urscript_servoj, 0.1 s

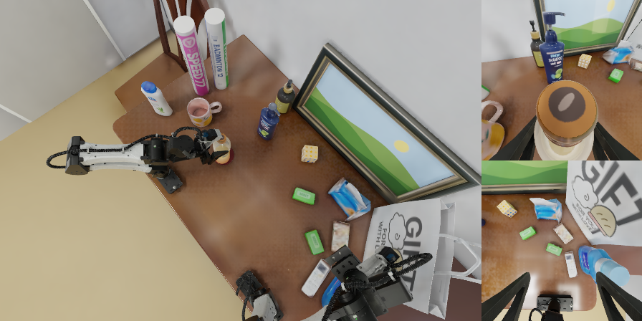R joints -13 78 99 -83 -7 -12, 279 -352 320, 48 1 -88, 2 -100 -1, 94. L joints -34 31 17 -11 -15 -8, 241 201 165, 87 -28 -41, -29 -96 3, 65. Camera 88 -95 1083, 18 21 -96, 77 -64 0
servoj([-0.2199, 1.3541, 1.7203, -1.4555, -0.1189, -0.2060]) # right
rq_move(0) # right
servoj([-0.5917, 0.5388, 0.2940, -0.1902, -0.2596, -0.1469]) # left
rq_move(78) # left

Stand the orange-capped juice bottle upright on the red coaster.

servoj([-0.5960, 0.5317, 0.2465, -0.1128, -0.3162, -0.1372]) # left
rq_move(107) # left
